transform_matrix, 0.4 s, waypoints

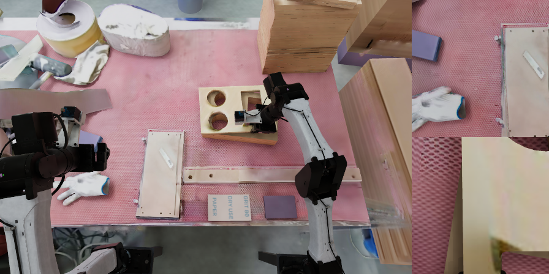R 464 -123 73, -4 34 -94, 99 10 -1, 25. L 274 352 293, 45 -1 -89, 1 -100 2, 95. Camera 77 40 917, 38 1 -93, 4 -100 1
right matrix: -0.096 0.995 -0.041 0.464 0.934 0.104 0.341 -0.123 0.344 -0.006 -0.939 0.073; gripper: 0.025
left matrix: 0.894 0.006 0.449 0.274 0.013 -1.000 -0.012 0.352 0.449 0.016 -0.893 0.293; gripper: 0.095

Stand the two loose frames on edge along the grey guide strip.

right matrix: -0.091 0.995 -0.042 0.466 0.939 0.100 0.330 -0.125 0.332 -0.010 -0.943 0.065; gripper: 0.045
